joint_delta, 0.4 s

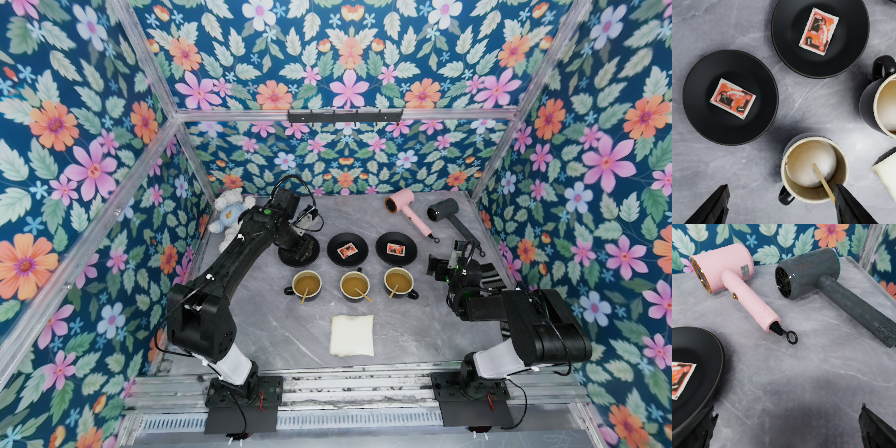R joints -1 85 18 45 6 6, 369 -323 80, 91 -10 -41, -12 -99 -4, 96. L joints -19 92 85 -60 8 18, 349 164 187, 30 -24 -92, -62 -78 0, 67. Camera -126 67 876, 64 -2 -77, -2 -100 0

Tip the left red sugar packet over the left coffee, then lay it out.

L495591561475432324499
